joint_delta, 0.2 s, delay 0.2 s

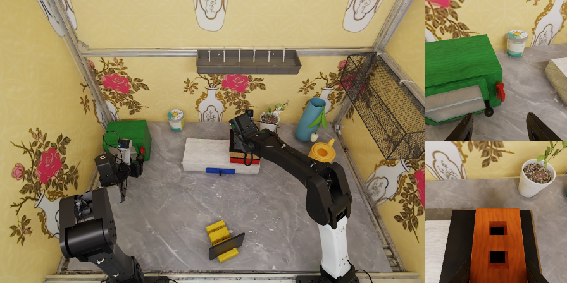R joints 33 120 104 -36 28 28, 498 -75 168, 72 -9 -69, -10 -99 3, 48. L joints 18 95 40 31 25 13, 441 374 131, 92 -15 -37, -17 -98 -3, 57. Camera -130 61 894, 65 0 -76, 0 -100 0

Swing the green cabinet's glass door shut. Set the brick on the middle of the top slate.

R505506456573504496488 L443587393811390405473
